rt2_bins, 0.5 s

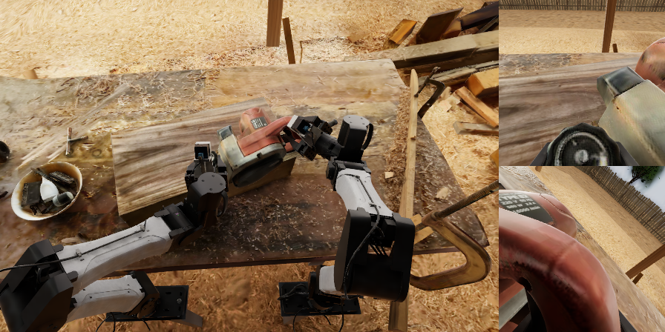R 408 -181 226, 74 63 -23, 64 -58 51, 59. L 319 55 211, 97 2 -22, 2 -100 -1, 50. Camera -101 -49 826, 54 -1 -84, -3 -100 -1

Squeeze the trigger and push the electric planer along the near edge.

0 124 138 128 126 128 127 111 124 139 128 127 129 128 234
